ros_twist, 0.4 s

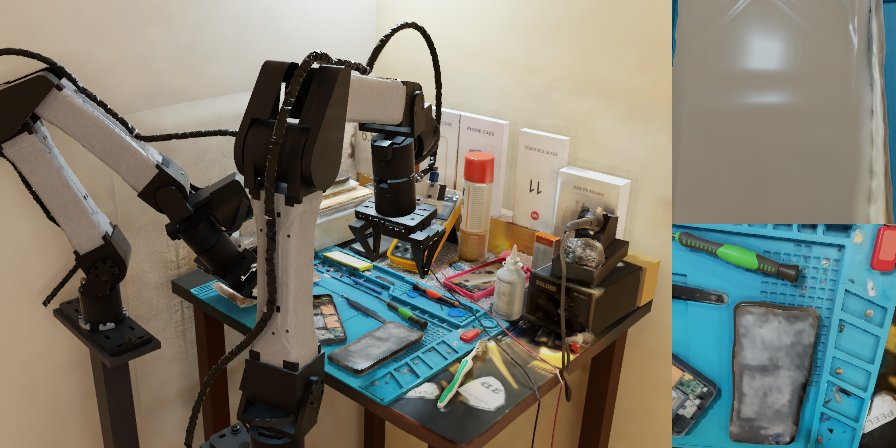R 305 -121 142, 13 3 -99, 17 -98 0, 84. L 229 155 25, 58 7 -81, 4 -100 -5, 91. Camera -397 -781 592, 61 70 -38, 75 -66 0

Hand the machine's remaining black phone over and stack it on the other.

right_twist: {linear: {x: 0.000, y: 0.000, z: 0.000}, angular: {x: 0.00, y: 0.00, z: 0.00}}
right_gripper: {position: 0.084}
left_twist: {linear: {x: -0.003, y: 0.001, z: 0.022}, angular: {x: 0.00, y: 0.01, z: 0.00}}
left_gripper: {position: 0.091}
